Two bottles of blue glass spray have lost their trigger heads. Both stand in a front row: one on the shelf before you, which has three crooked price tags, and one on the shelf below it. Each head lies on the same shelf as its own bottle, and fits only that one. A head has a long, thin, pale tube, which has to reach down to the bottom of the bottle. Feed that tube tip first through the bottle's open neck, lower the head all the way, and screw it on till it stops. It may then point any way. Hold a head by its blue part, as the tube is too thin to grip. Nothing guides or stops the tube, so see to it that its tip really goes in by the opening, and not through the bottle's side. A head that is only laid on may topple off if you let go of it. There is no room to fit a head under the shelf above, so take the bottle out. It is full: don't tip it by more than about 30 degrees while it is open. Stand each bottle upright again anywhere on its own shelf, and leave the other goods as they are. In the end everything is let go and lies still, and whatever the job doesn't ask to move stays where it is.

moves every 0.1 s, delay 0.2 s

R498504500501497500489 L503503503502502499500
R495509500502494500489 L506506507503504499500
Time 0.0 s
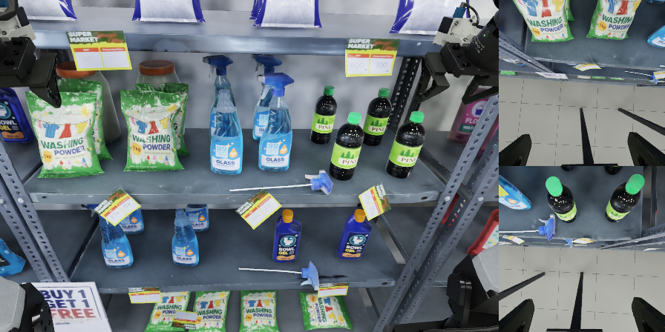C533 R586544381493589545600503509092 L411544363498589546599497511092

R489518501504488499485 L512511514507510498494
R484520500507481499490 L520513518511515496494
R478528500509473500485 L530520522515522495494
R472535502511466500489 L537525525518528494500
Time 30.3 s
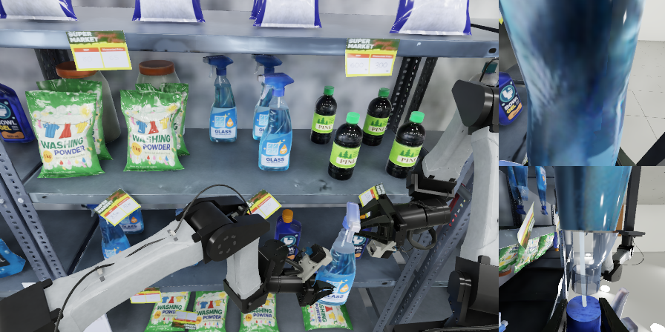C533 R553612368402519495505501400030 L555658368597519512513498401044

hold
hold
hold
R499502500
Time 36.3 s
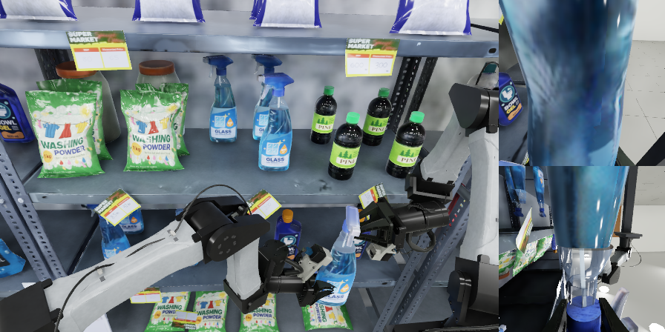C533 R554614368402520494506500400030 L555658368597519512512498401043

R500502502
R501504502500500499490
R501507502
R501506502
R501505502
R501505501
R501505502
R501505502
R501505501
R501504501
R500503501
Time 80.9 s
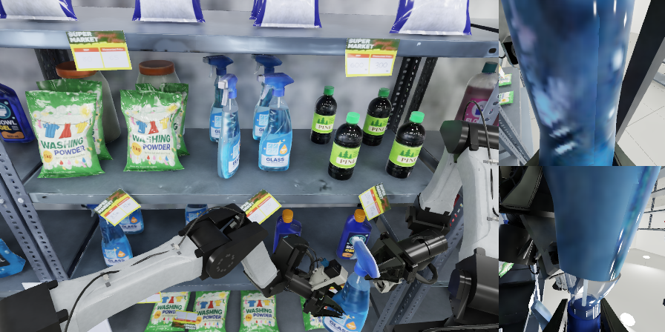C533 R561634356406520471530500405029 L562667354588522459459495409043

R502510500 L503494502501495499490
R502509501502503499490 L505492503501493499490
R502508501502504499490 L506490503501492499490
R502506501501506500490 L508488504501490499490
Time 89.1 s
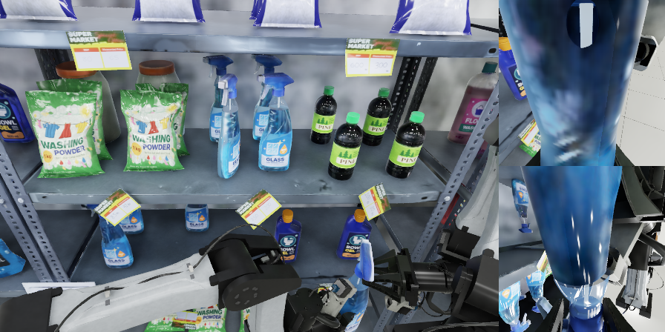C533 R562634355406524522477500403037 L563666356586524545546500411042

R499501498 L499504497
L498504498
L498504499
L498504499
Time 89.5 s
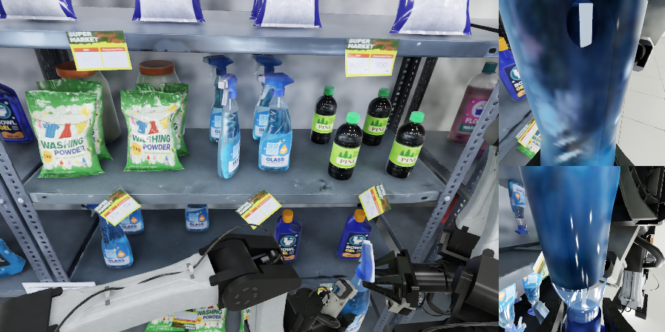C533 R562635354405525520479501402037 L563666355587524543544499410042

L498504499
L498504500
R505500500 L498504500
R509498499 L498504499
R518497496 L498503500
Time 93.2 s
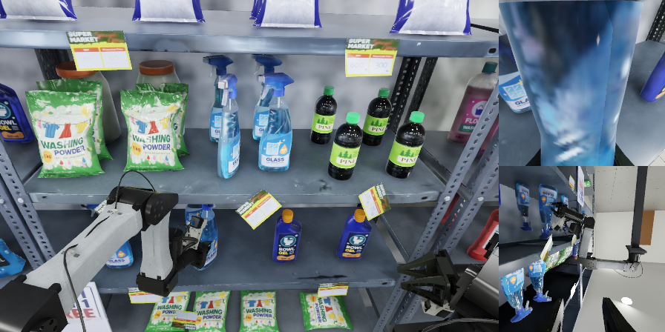C533 R579630350405525520480501402037 L470678423544531584588502453042

L507538506500499497490
L505535501
L503531500
L502526498
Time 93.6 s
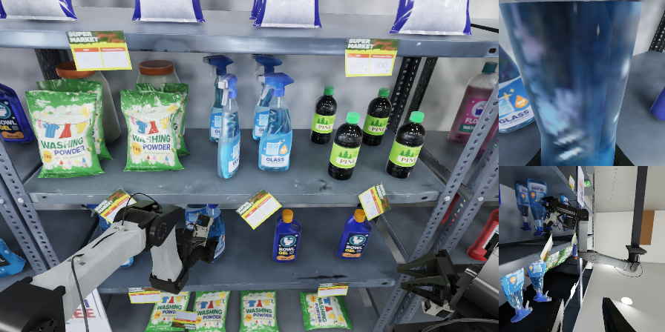C533 R579630350405525520480501402037 L474684431545524586589500454042

L500523496
L499520494
L500518493
L500515492
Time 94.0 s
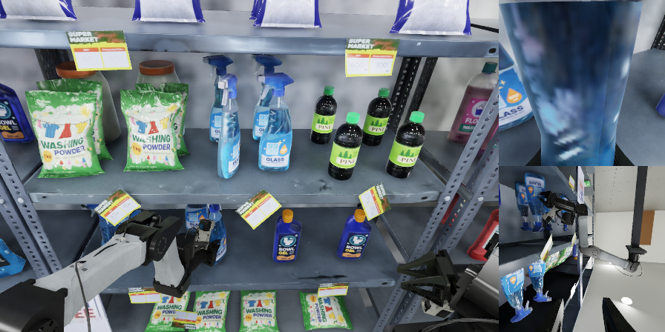C533 R579630350405525520480501402037 L475689432545524586589500454042

L500513492
L500512493
L500512493
L500512493
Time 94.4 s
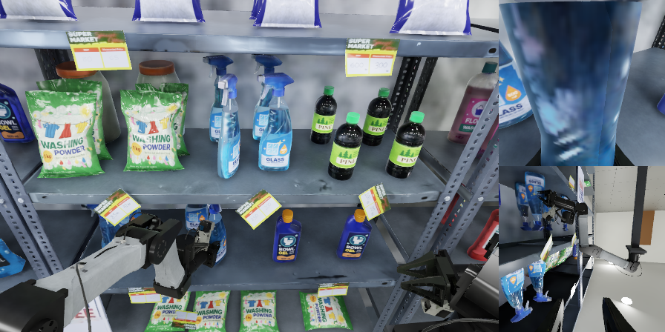C533 R579630350405525520480501402037 L475690432545524586589500454042

L499512493
L499510493
L499509493
L499510493
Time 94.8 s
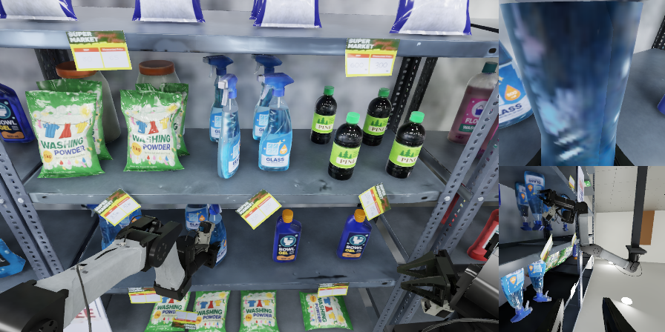C533 R579630350405525520480501402037 L475691432545522587589500454042

L499509493
L499509494
L499509494
L499509494
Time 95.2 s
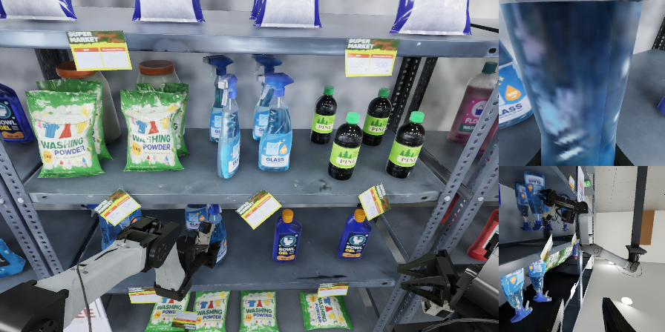C533 R579630350405525520480501402037 L475691432545522587589500454042

L499508494498500500536
L499508494498500500536
L498508495498500501528
L498507497
L498504498
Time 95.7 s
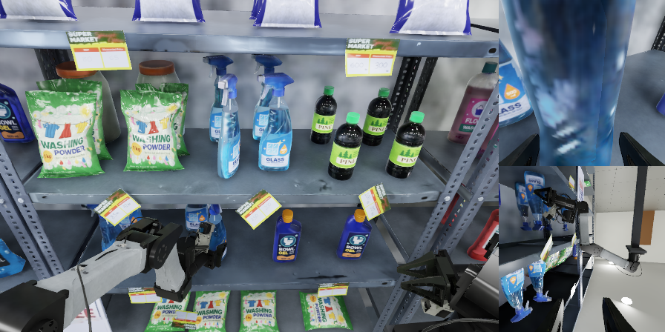C533 R579630350405525520480501402037 L475691431545522587589499454076

L498503499
L498503499
L498503499
L498503498
L495501493498500501500
L492499487496500502500
L488491479495500503500
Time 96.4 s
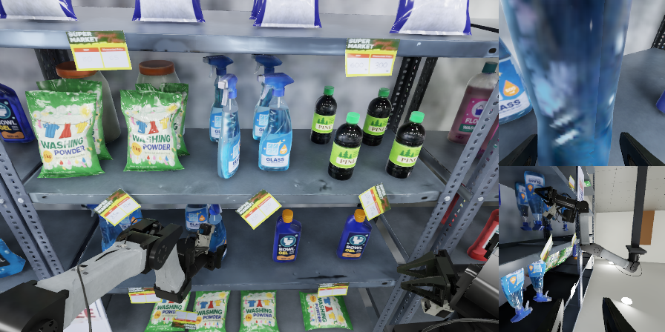C533 R579630350405525520480501402037 L475693430545523586589499454077

L488473483497500503500
L487458491499500503500
L484455493499500503500
L486461496500500503500
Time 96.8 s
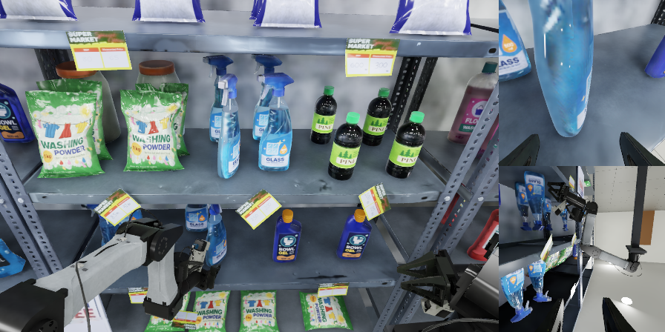C533 R579630350405525520480501402037 L470699415543538582589497455077

L485464492499501503500
L484463489498501503500
L483461490498502503500
L491464503
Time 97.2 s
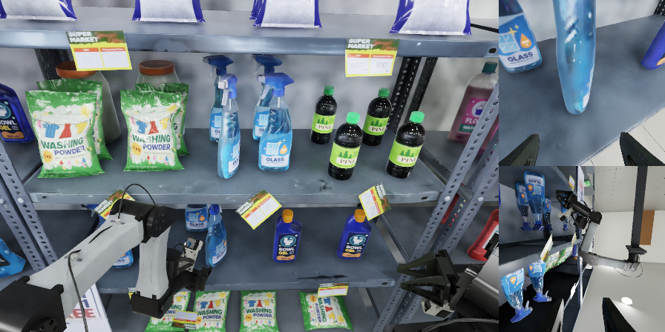C533 R579630350405525520480501402037 L464693407540547579590498456077

L489461502502502501500
L484458494499502501500
L484458495500502501500
L488463501502502500500
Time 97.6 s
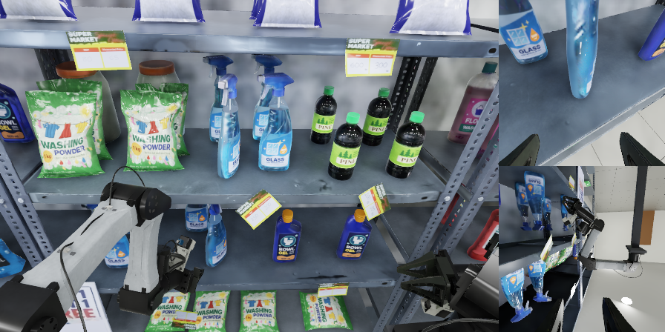C533 R579630350405525520480501402037 L458687400538554575590498456077

L496472507504503500500
L500478510505502499500
L502481512505502499500
L502482513505501498500
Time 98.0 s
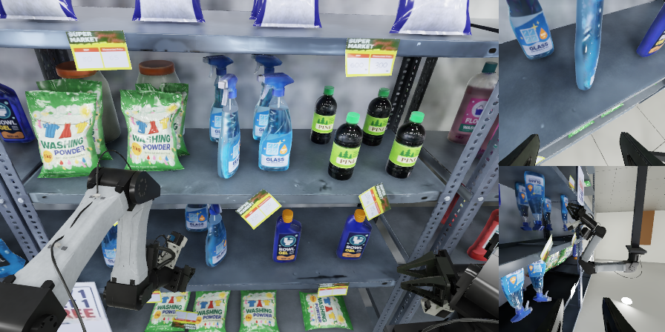C533 R579630350405525520480501402037 L454681397537557573590499456077

L502481513505501498500
L502482512504501498500
L501483512504501499500
L500489508503501499500
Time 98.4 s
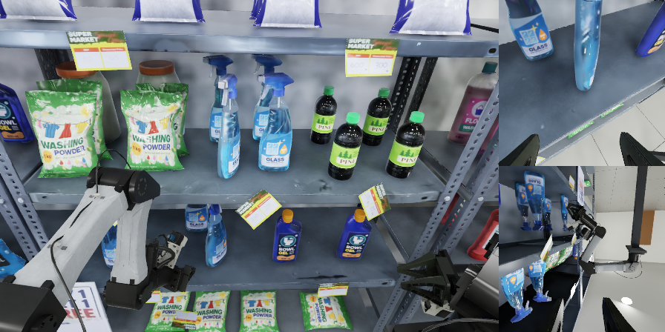C533 R579630350405525520480501402037 L454680397538557573589499455077

L500495503
hold
hold
hold
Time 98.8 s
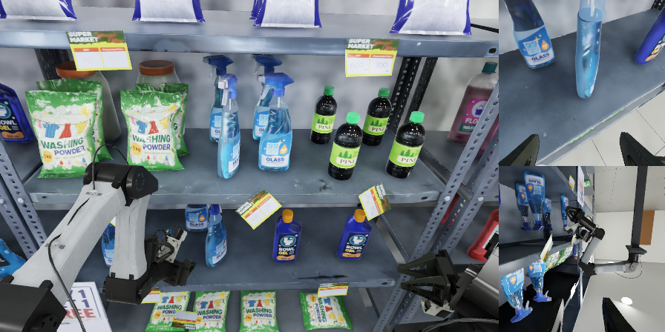C533 R579630350405525520480501402037 L454677399539554574589499454077

hold
hold
hold
hold
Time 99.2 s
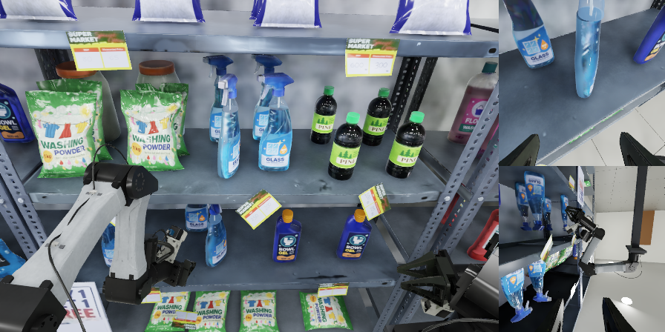C533 R579630350405525520480501402037 L454677399539555574589499454077

hold
hold
hold
hold
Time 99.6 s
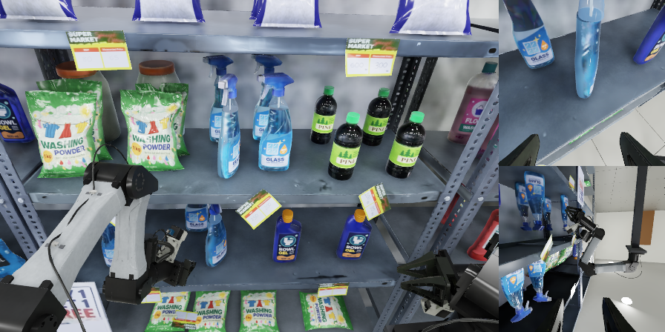C533 R579630350405525520480501402037 L454676399539554574589499454077

hold
hold
hold
hold
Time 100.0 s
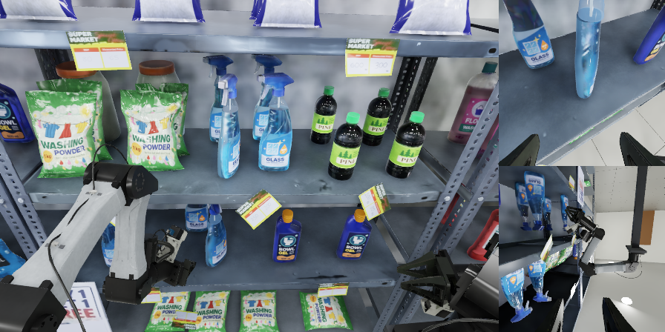C533 R579630350405525520480501402037 L454676399539554574589499454077

done
